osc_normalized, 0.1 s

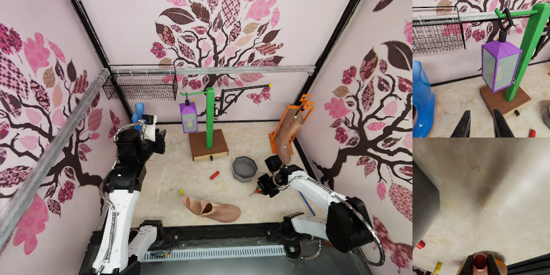R 186 -204 73, 6 33 -94, -87 -44 -21, 12. L 311 248 412, 93 -27 -26, -28 -96 0, 26. Camera -137 84 911, 64 -3 -77, -4 -100 0

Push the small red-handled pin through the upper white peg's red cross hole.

[0.016, 0.007, 0.019, -0.008, -0.046, 0.035, 1.00, 0.000, 0.000, 0.000, 0.000, 0.000, 0.000, 0.41]
